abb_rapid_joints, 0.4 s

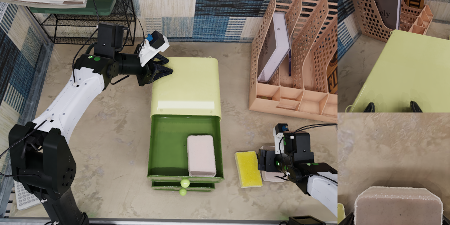R joints 5 71 23 -15 2 5, 250 -294 16, 43 0 -90, -1 -100 -1, 84. L joints -14 111 95 -27 50 36, 454 60 239, 26 -86 -43, -96 -29 1, 35. Camera 10 40 858, 43 2 -90, 2 -100 -1
T_ROB_R: MoveAbsJ [4.5,70.5,23.0,-15.5,2.2,4.7], vmax, fine, tool0;
T_ROB_R: g_MoveTo 83.8;
T_ROB_L: MoveAbsJ [-13.7,110.8,95.2,-27.2,50.5,36.1], vmax, fine, tool0;
T_ROB_L: g_MoveTo 35.2;

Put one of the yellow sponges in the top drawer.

T_ROB_R: MoveAbsJ [12.3,59.6,34.0,-37.2,5.6,11.1], vmax, fine, tool0;
T_ROB_R: g_MoveTo 83.6;
T_ROB_L: MoveAbsJ [-13.7,112.1,93.9,-30.1,48.1,35.8], vmax, fine, tool0;
T_ROB_L: g_MoveTo 35.5;
